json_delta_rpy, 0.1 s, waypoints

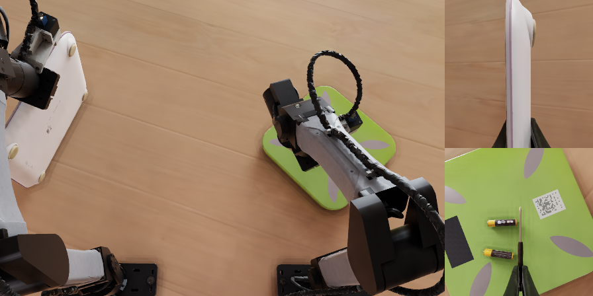R 277 -220 82, 16 -44 -88, -93 -36 1, 5. L 335 324 264, 43 10 -89, -30 -92 -25, 20. Camera -13 -12 849, 36 0 -93, 1 -100 0

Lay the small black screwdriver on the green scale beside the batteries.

{"right": {"position": {"x": -1.7, "y": -31.3, "z": 15.7}, "rotation": {"roll": -0.6, "pitch": -7.9, "yaw": -7.1}, "grip": 0.00}, "left": {"position": {"x": 0.0, "y": 0.0, "z": -0.1}, "rotation": {"roll": 0.1, "pitch": 0.1, "yaw": -0.2}, "grip": 0.00}}
